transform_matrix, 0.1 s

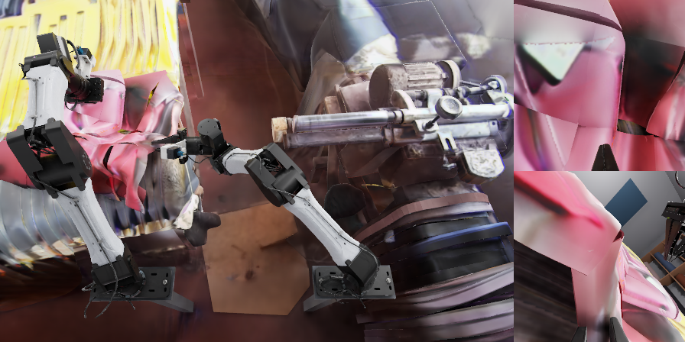R 392 269 62, 1 100 -1, 73 0 68, 18. L 506 434 147, 42 0 -91, 0 -100 0, 0. Camera -123 -27 887, 46 -1 -89, -1 -100 1
right matrix: -0.680 0.733 0.010 0.392 0.011 -0.004 1.000 0.269 0.733 0.680 -0.005 0.062; gripper: 0.018
left matrix: 0.907 0.003 0.420 0.506 0.003 -1.000 0.002 0.434 0.420 -0.001 -0.907 0.147; gripper: 0.000

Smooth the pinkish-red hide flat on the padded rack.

right matrix: -0.708 0.706 0.001 0.392 -0.010 -0.012 1.000 0.268 0.706 0.708 0.015 0.071; gripper: 0.000
left matrix: 0.913 -0.001 0.408 0.503 0.003 -1.000 -0.008 0.432 0.408 0.008 -0.913 0.142
